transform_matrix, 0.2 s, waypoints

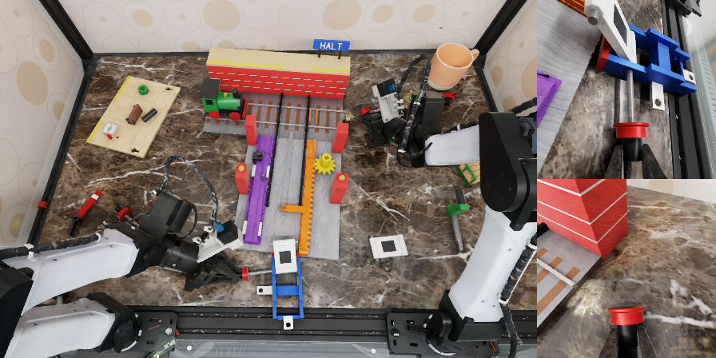R 502 -236 14, 74 36 -57, 43 -90 -2, 16. L 107 98 21, -21 -78 -59, -88 -11 46, 15. Camera -3 5 702, 43 3 -90, 1 -100 -3
right matrix: 0.522 0.432 0.736 0.502 0.235 -0.902 0.363 -0.236 0.820 -0.017 -0.572 0.014; gripper: 0.016
left matrix: 0.419 -0.883 -0.214 0.107 -0.622 -0.107 -0.775 0.098 0.661 0.458 -0.594 0.021; gripper: 0.015

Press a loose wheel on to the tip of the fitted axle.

right matrix: 0.519 0.434 0.736 0.495 0.237 -0.901 0.364 -0.227 0.821 -0.014 -0.570 0.057; gripper: 0.000
left matrix: 0.398 -0.888 -0.230 0.108 -0.631 -0.082 -0.771 0.099 0.666 0.452 -0.593 0.020; gripper: 0.000
